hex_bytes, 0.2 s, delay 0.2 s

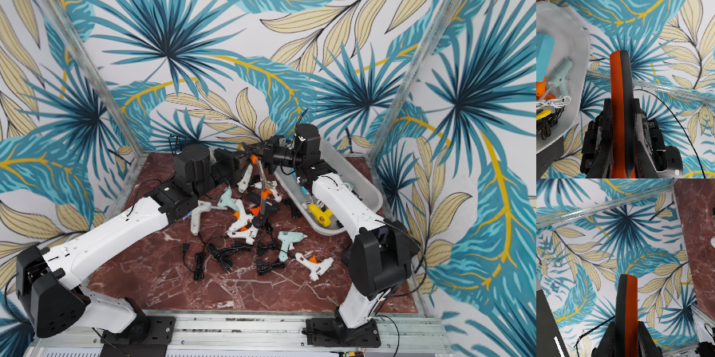R -54 482 488, -95 9 30, 1 96 -28, 18. L -52 473 456, 64 19 75, -1 -97 25, 18. Camera 832, 1 78 62, 100 -1 0

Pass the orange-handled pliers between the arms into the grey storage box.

7F37FB7FD8088057DFFFF7F77E780D8177E47F1971
